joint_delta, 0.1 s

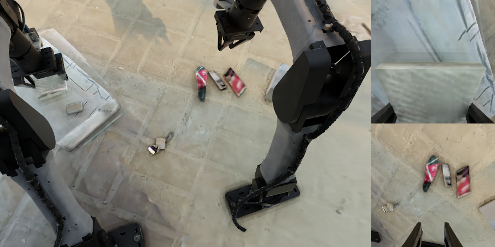R joints -5 110 113 -90 -10 -5, 367 -222 202, 8 17 -98, 2 -99 -17, 29. L joints 4 133 132 -87 0 3, 455 250 123, 3 0 -100, 2 -100 0, 82. Camera -2 15 697, 36 -13 -92, -31 -95 2

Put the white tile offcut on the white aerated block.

R500498499501500499501 L516538534529497592459
